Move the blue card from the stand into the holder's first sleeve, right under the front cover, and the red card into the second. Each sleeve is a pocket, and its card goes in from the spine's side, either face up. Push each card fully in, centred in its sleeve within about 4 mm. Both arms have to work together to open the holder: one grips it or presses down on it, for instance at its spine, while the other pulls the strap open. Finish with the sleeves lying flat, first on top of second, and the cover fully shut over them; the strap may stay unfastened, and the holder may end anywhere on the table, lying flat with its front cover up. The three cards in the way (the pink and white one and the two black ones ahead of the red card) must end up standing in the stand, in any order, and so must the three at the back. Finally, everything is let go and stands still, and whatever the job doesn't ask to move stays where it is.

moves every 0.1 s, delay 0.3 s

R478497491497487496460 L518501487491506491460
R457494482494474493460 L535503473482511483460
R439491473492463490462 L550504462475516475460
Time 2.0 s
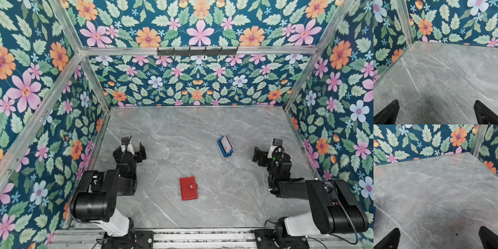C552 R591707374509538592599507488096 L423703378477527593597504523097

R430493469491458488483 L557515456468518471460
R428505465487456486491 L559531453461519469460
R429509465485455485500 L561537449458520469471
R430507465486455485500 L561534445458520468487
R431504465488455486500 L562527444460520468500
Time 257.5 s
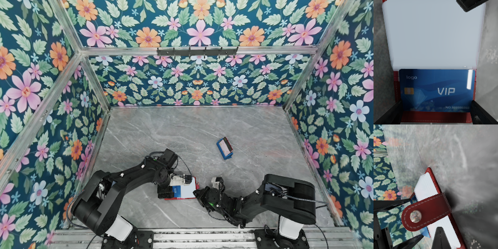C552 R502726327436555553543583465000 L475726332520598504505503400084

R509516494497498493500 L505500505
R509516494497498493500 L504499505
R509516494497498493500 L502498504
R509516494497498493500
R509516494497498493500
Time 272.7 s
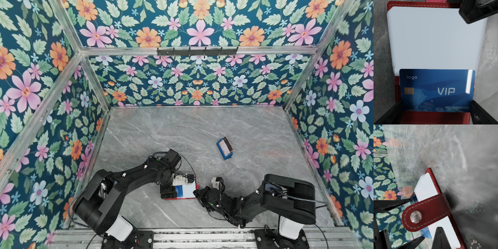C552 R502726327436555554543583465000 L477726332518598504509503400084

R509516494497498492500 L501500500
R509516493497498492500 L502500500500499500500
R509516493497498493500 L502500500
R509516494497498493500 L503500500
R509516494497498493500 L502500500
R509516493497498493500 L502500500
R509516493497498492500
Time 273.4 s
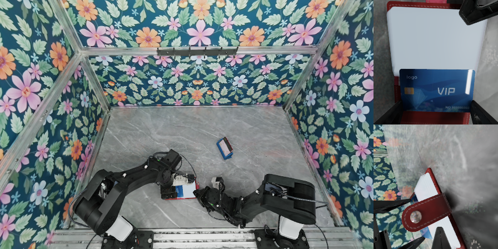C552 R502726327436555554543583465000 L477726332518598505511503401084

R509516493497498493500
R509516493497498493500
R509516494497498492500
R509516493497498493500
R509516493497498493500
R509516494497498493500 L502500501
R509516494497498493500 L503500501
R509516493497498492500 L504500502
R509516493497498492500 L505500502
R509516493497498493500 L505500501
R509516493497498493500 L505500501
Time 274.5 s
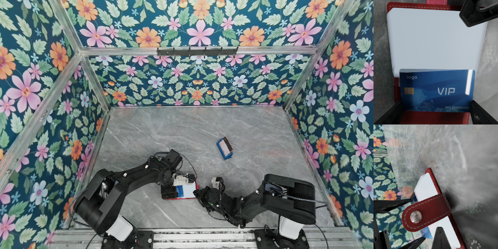C552 R502726327436555554543583465000 L478726332517598504511502401084

R509516494497498492500 L505500501
R509516493497498492500 L504500501
R509516493497498493500 L504500501
R509516493497498493500 L505500501
R509516494497498493500 L504500501
R509516493497498493500 L504500501
R509516493497498493500 L504500501
R509516493497498492500 L504500501
R509516493497498492500 L504500501501500498500
R509516493497498492500 L504499501
R509516493497498492500 L503499501502500498500
R509516493497498493500 L503499502502500498500
R509516493497498493500 L503499502502500498500
R509516494497498492500 L503499502502500498500
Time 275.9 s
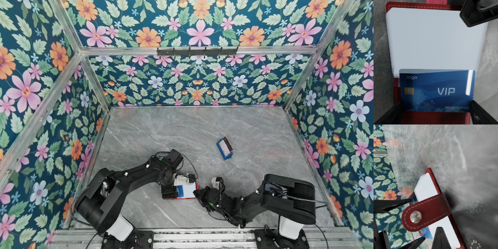C552 R502726327436555554543583465000 L478726332516599504511502401084

R509516494497498492500 L503499502502500498500
R509516493497498493500 L503499502502500498500
R509516493497498492500 L503499502502500498500
R509516493497498493500 L503499502502500498500
R509516493497498492500 L503499502502500498500
R509516493497498492500 L503499502502500498500
R509516493497498493500 L503499502503500497500
R509516494497498493500 L503499502503500497500
R509516493497498492500 L502498501503500498500
R509516493497498492500 L502498501503500498500
R509516493497498493500 L501498501503500498500
R509516493497498493500 L501498501502500498500
R509516493497498493500 L501498501
R509516493497498493500 L501498501
R509516493497498493500 L501498501
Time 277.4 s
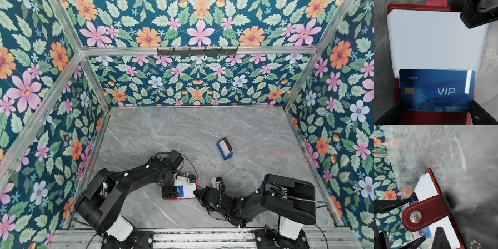C552 R502726327436555554543583465000 L478726332516599505511504401084

R509515493497498493500 L501498501
R509516493497498492500 L501498501
R509516493497498492500
R509516493497498492500
R509516493497498492500
R509516493497498492500
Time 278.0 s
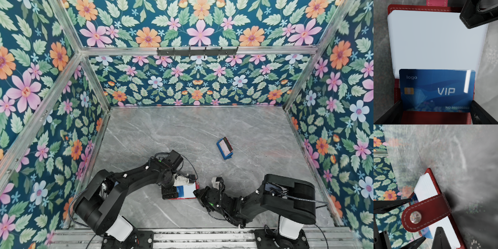C552 R502726327436555554543583465000 L478726332517598506511505401084

R509516493497498492500
R509516494497498492500
R509516493497498492500
R509516493497498492500
R509516493497498492500 L501499501500501499500
R509516493497498492500 L502500502500502499500
R509516493497498492500 L503500503500503499500
R509516493497498492500 L503500503499504499500
R509516493497498492500 L504501504499504498500
R509516493497498492500 L505501504499504497500
R509516493497498492500 L506502504499503497500
R509516493497498492500 L506502504499503497500
R509516493496498492500 L506502503499502497500
R509516493496498492500 L506502503499502497500
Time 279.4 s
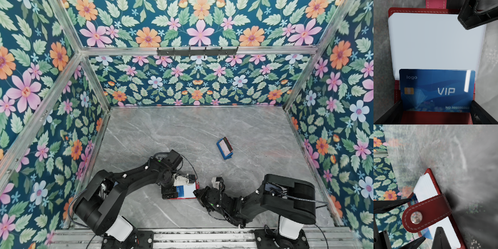C552 R502726327436555554543583465000 L478726332518598506509505400084

R509516493497498492500 L506502503
R509516493497498492500 L506502503
R509516493496498492500 L506502503
R508516493496498492500 L505502503
R508516493496498493500 L505501502
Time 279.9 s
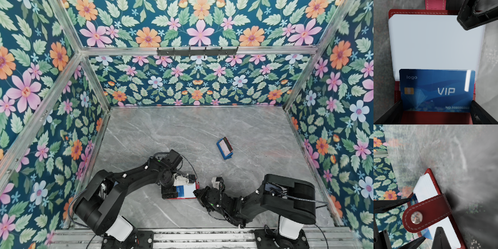C552 R502726327436555554543583465000 L479726332519598506508505400084

R508516493497498493500 L504500502
R508516493497498493500 L504500502
R508516493496498493500 L504500502
R508516493496498493500 L506500503501501498500
R508516493496498493500 L508500504501501497500
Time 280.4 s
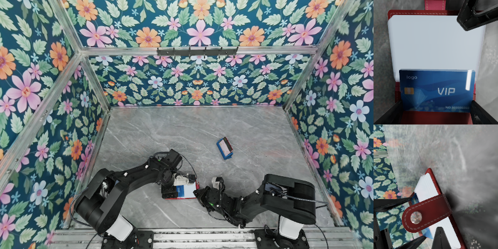C552 R502726327436555554543583465000 L479726333520598505507504400084

R508515492496498493500 L510500504501502495500
R508515492496498493500 L512500505501502494500
R508515492496498493500 L515499506501502494500
R508515491496499494500 L518499506501502493500
R508515491495499494500 L520498506502502493500
R507515490495499494500 L522497506502501493500
R507515490495498494500 L519496505502500495500
R507515490495497494500 L516495504501499496500
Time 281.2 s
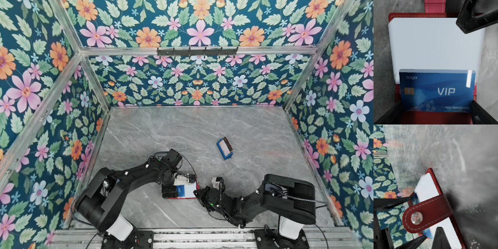C552 R502726328437555555542583465000 L481727333524597505505503400084

R507515490496497494500 L515495504501499496500
R507515489496497494500 L517495505501500496500
R506515489496497494500 L517494505502500496500
R506515490495497493500 L516494505502500496500
R506515490495497494500 L514494504502499496500
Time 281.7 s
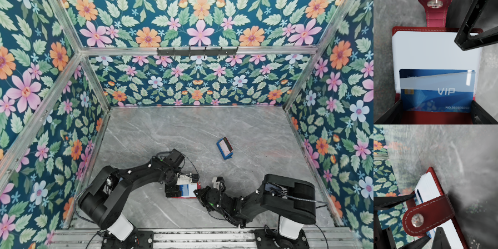C552 R503726328437555555542583464000 L485727334527596505504504400084

R506515489495496494500 L513494504502499496500
R505515489495496494500 L513494504502499496500
R505515489495496493500 L512494504502500496500
R505515488496496493500 L512494504502500496500
R505515488496496494500 L512494504502500496500
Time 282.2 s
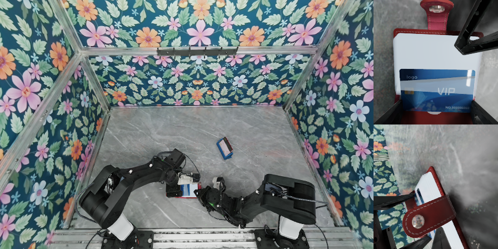C552 R503726328438555556542583464000 L486727334528596505504504400084

R505515489495496494500 L511494504502500497500
R506515489495496493500 L511494504502500497500
R505515489495496494500 L511495504501500497500
R505515489495496494500 L511495504501500497500
R505515489495496494500 L510495504501500497500
R505515488495496494500 L509495503502500497500
R505515488495496494500 L509494503502500497500
R505506489497498495500 L505497503501501498500
R506498491498501497500 L502499503500503499500
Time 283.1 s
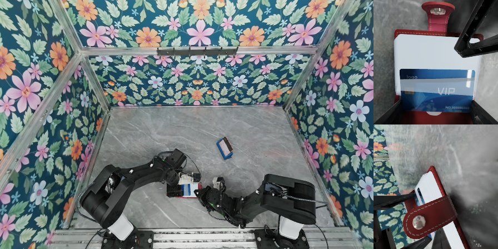C552 R503726328438555556541584464000 L486727334528596505504504400084

R507491493499503499500 L500500502500504500500
R504483495501504502500 L495502502499504502500
R506480494505494506522 L491501502500502504500
R508478492508483509522 L488502501500501505500
R509477490512471512516 L487503500500500506500
R505474488514462514500 L487504500500499506500
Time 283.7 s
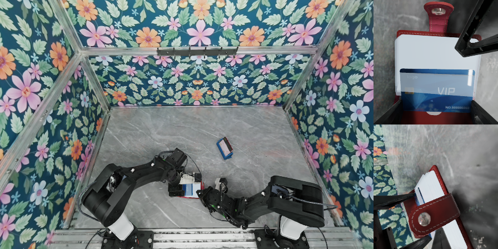C552 R507724327442557558542582462005 L490726335533594503499504400084

R490462488516462519500 L483504499499499504500
R485461486516464518500 L480504498498499502500
R478462487514472517500 L479503497497499498500
R476462491513479515500 L480502494497499494500
R476462495512486515500 L481502491497500491500
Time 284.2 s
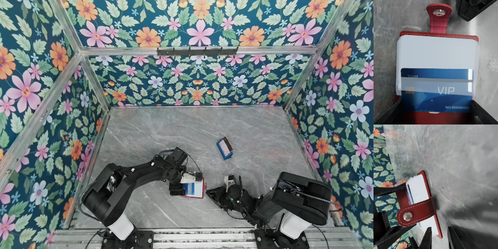C552 R518727326426553542548585477021 L491725336537593503499504400084

R478463499511490514500 L483501491496501489500
R472465505511493514500 L486502492497501493500
R466468508511495513500 L489503492497501497500
R468469510510496513500 L491505490
R474469508509497512500 L489506490498500503500
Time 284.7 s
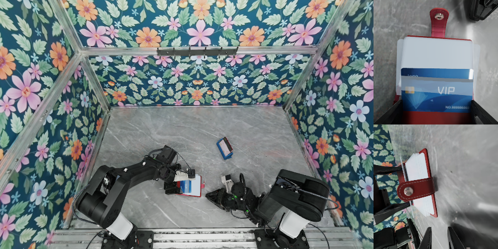C552 R517726322419550532548587485021 L487724337551586502501502400085

R481469507509498512500 L488507490498499504500
R483470506508498511500 L487508490497499505500
R483470506508498511500 L488507492497499505500
R483470506508498511500 L490506495498499505500
R485472506508498511500 L492505496498499504500
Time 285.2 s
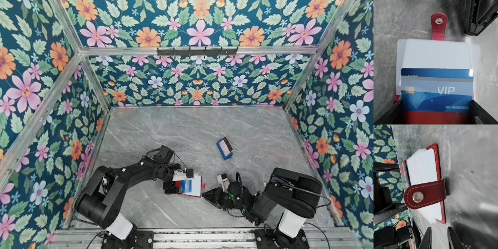C552 R513725323418548530547587487021 L487723336554584501499502400084

R489476505507499509500 L494504497499499503500
R493482504505499507500 L496502499
R495489502503500504500 L498501500
R497493501
R499498500
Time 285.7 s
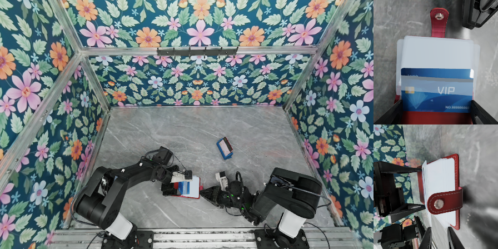C552 R509720324414540532540591493021 L485725335552586500499500400084

hold
R501502500
R501503500
R501503500
R501503500
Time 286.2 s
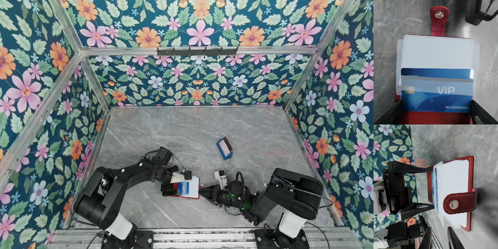C552 R508718324413537532538593495021 L485725335551586500500500400084

R501503500
R501503500
R501502500
R501502500
R501502500
R501502500
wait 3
R496502502 L500500500500500497500
R491503503 L501501500500500495500
R488504504 L501501500500500493500
R489506503 L503501499500501493500
R491505502 L505499500501502493500
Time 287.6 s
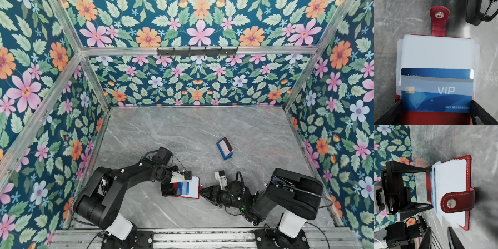C552 R507718325413537532538592495021 L484725335551586500501500400084

R491504502 L505499500501502494500
R491504502 L505499499501502496500
R491506502 L504500499501502497500
R494506501 L504500499501502497500
R496504500 L503500499
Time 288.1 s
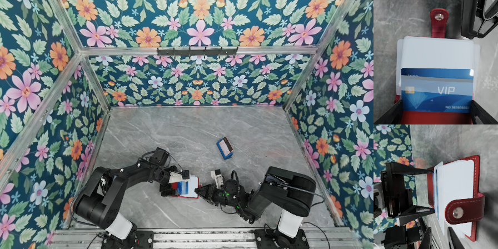C552 R503719326413537532538592495021 L484725335556583501502500400085

R498502500 L502500499
R499502500
R499502500
R499502500
hold
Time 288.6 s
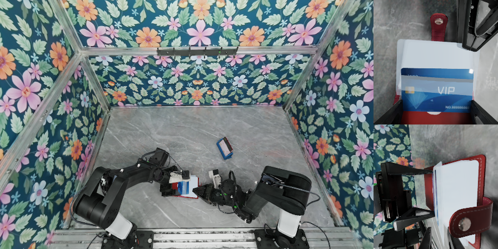C552 R502720326413538532538592495021 L485725335558582501500501400085

hold
hold
hold
hold
hold
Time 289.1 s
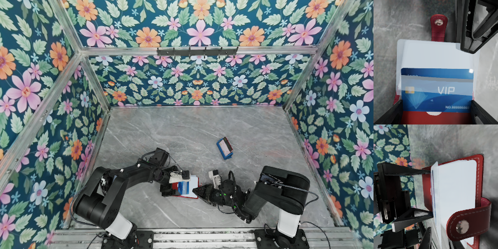C552 R502720326414538532539592494021 L485725335558581501500501400085

hold
hold
R500501500500500500479
R500501500500500500479
R500500500500500500492
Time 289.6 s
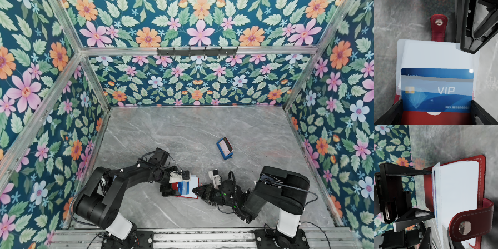C552 R502720326413538532538592494021 L485725335558581501500501400085

hold
hold
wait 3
L500500500499500501514
L500500500499500501512
L500500500500500501509
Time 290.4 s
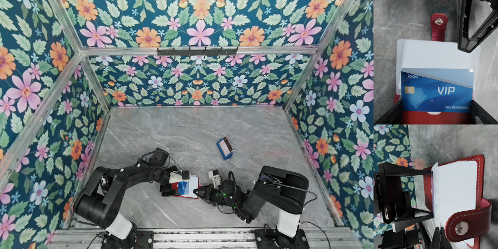C552 R502720326413538532538592494002 L485725335558581500500501400085

hold
L500499502
L500499502
L497488502
L495477502
L498476503491481503500
L503480503483462506500
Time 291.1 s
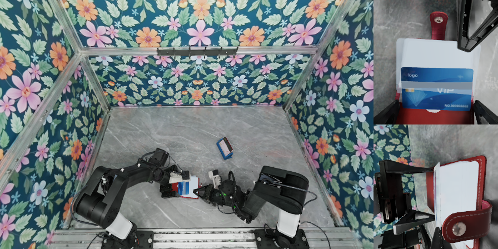C552 R502720326413538532538592494002 L485725334558582499500499400095

L505489501473446509500
L506493500468437511500
L505493504467431512500
L505492506467428512500
L504494505466427513500
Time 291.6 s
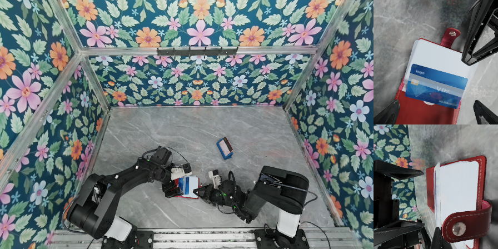C552 R502720326413538532538592494002 L486719333550586503537481409095

L502498502465427514500
L501505501472442512500
L501510498481458509500
L502516497489474506500
L506517499495485504500
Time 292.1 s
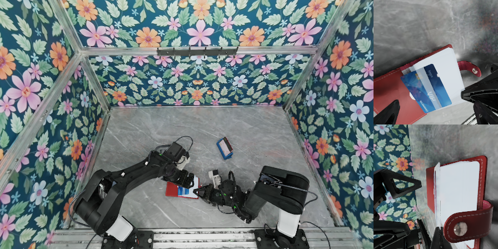C552 R502720326413538532538592494002 L491716336535594502591466474095

L505512501498492503500
L503508503500495502500
L501503504501497501500
L501502504502498501500
L500502504502498501500
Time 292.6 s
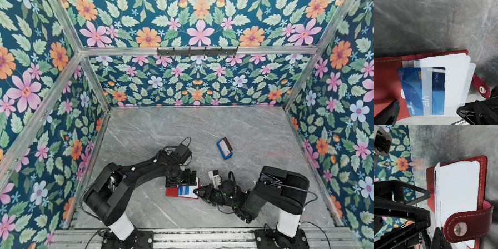C552 R502720326413538532538592494002 L492721334530595497595470497095

L500502504
L500502503
L500502501
hold
hold
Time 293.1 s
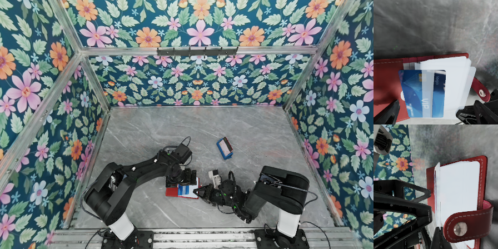C552 R502720326413538532538592494002 L492721335530595499595470498095

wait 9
L501503500
L501505500
L502508499
L503508499
L503505500
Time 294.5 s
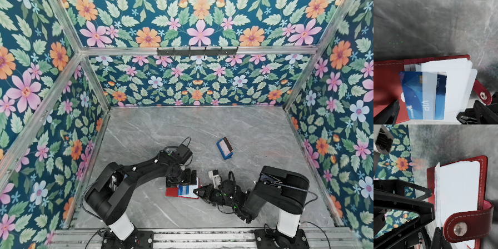C552 R502720326413538532538592494002 L492722335530596499596470499095

L502502502
L501501502
L501501502
L501501502
L501501502
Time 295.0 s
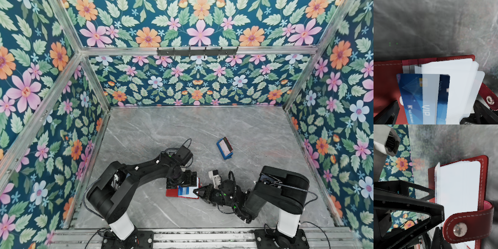C552 R502720326414539532539592494002 L493724334529596499596471499095

L501501502
L501501502
L501501502
L501500502
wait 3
L503500502
L504500502
L505500502501501500493
L506499502501501500493
L507499502501501499486
L505498502500501499487
L503498501500500500491
L500497500
L500497500
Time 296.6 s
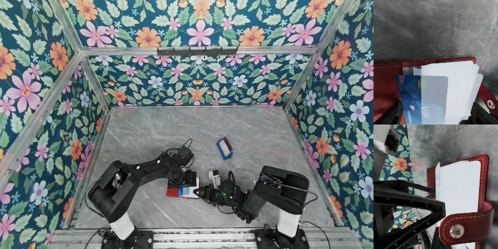C552 R502721326414539533539592493002 L494725335530595500595470498079

L500497500
L500497500
L499498500
L500498499
hold
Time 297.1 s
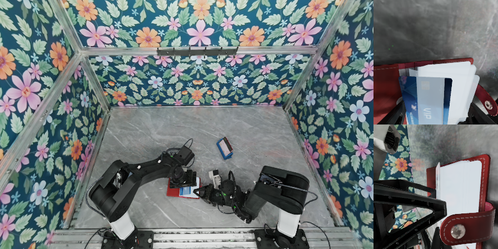C552 R502720326414539533539592494002 L495725335530595500595470498077

hold
hold
hold
L502498500
L504497500
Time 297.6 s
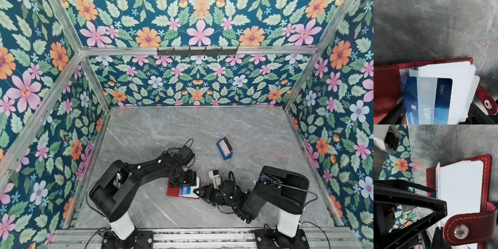C552 R502720327414538533538592494002 L495724335529596500596471498077

L507496500500501499493
L509496499500501499493
R501502499 L508497499500501499486
R501503499 L507499499499500498486
R501503499 L506500499499500498486
R501503500 L504500499499500498486
R501503500 L504500499499500498486
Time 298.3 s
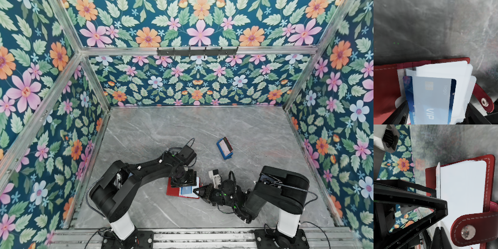C552 R501720327413537533537593494002 L495723335527596501596473498066

R501503500 L503501500499500498486
R501503500 L503501500499500498486
R501503500 L502501500499499498488
R501502501 L502500501499499499490
R501502501 L501500501499499499491
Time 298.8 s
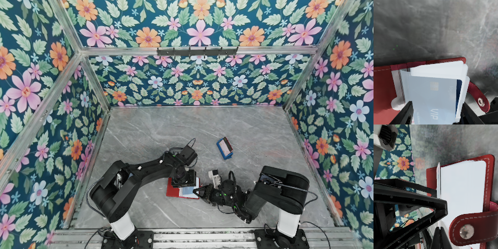C552 R501720326413537532538593494001 L496723335528596500596472497057

L501500500499499499493
L501499500500499499493
hold
hold
L501499500500500499517
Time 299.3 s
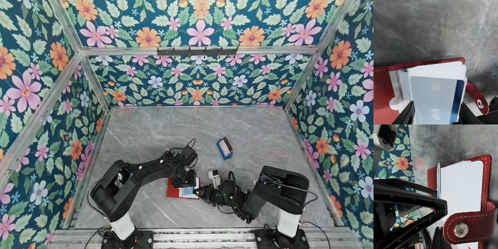C552 R501720326413538532538592494001 L496724335529596500596471497055

L501499500500500499517
L500499500500500500513
L498500500
L497501500501502502500
L496501500501502502500
